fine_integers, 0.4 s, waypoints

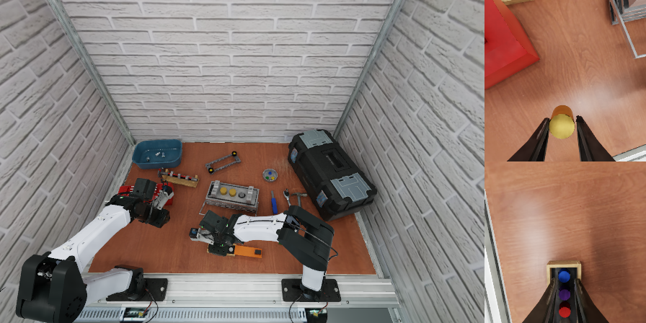R 150 48 29, 6 37 -93, 99 -15 1, 24. L 239 253 88, 28 -13 -95, -42 -91 0, 30. Camera -123 -59 886, 64 0 -77, 0 -100 1
15021,4776,2910,-21670,-18747,-4338,2369,23917,25313,8838,29651,-6488,4693,2989

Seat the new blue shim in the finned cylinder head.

15094,5443,3340,-21358,-18695,-4637,2266,23918,25331,8846,29659,-6484,4691,1864
